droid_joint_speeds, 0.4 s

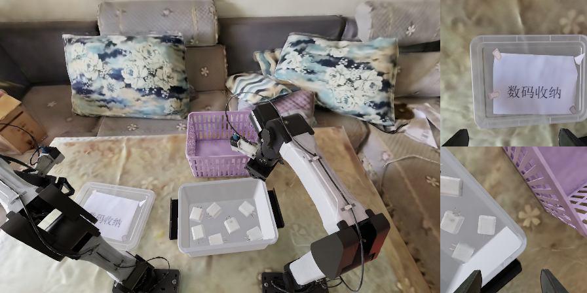R joints 22 88 95 -82 -1 -35, 283 -110 231, 21 11 -97, 82 -55 12, 53. L joints 62 103 103 -88 21 69, 208 496 202, 33 -14 -93, -15 -98 9, 78. Camera -101 -4 819, 62 2 -78, 3 -100 0

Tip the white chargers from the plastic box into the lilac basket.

[0.36, 0.32, 0.14, 0.03, 0.07, -0.14, 0.43, 0.00, 0.00, 0.00, 0.00, 0.00, -0.01, 0.15]
